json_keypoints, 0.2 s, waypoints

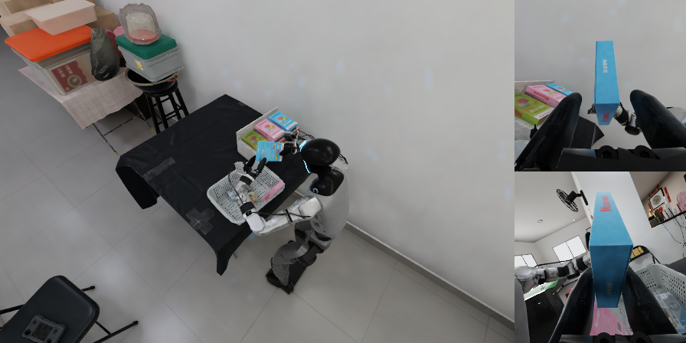R 280 -81 257, 20 93 31, 91 -5 -42, 24. L 309 46 306, 10 -94 33, -91 5 42, 57. Camera -151 657 1172, 38 -50 -78, -79 -61 0
{"right": {"points": [255.9, -192.4, 219.4, 260.0, -79.8, 266.1, 299.8, -82.2, 247.6]}, "left": {"points": [296.7, 158.2, 266.4, 274.3, 47.5, 322.0, 343.7, 43.7, 290.0]}}

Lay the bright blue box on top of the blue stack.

{"right": {"points": [257.1, -206.0, 224.3, 272.2, -91.6, 262.8, 308.5, -98.4, 247.9]}, "left": {"points": [294.3, 183.9, 257.5, 272.4, 73.3, 313.7, 342.0, 69.9, 281.9]}}
